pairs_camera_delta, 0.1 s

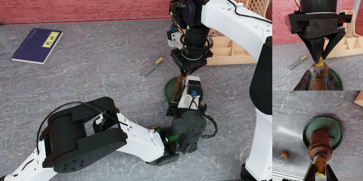R 156 -55 743, 1 58 82, 90 -37 25, 17. L 144 -12 709, 12 -81 57, 99 11 -4, 28. Camera 714, 0 -56 -83

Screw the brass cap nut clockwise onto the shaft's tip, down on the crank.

R: position x=+1 y=+0 z=+0 rotation rx=+0.0 ry=-14.8 rz=-21.6 grip=-6 | L: position x=-2 y=-1 z=+0 rotation rx=+0.1 ry=-0.1 rz=-0.1 grip=-1
